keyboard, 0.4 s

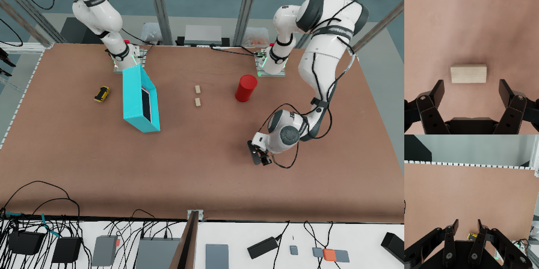R -941 630 545, 0 100 0, -1 0 100, 55. L 324 886 178, 0 100 0, -29 0 96, 80. Camera 931, 1 95 32, 100 -1 0

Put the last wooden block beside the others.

R> x1 L> f1 x1
